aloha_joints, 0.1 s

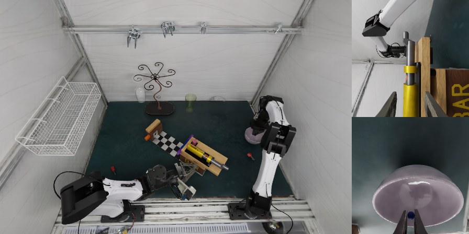R joints -18 138 131 -92 0 -1, 407 -446 80, -17 7 -98, -31 -95 -1, 9. L joints -62 73 16 53 6 86, 149 -30 174, 36 -93 -9, -10 6 -99, 37. Camera -135 66 887, 64 -2 -76, -2 -100 1
[-1.090, 1.278, 0.278, 0.918, 0.102, 1.501, 0.39, -0.316, 2.416, 2.281, -1.612, -0.008, -0.020, 0.09]

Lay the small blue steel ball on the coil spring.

[-1.090, 1.278, 0.278, 0.918, 0.102, 1.501, 0.39, -0.311, 2.413, 2.289, -1.635, -0.001, -0.015, 0.05]
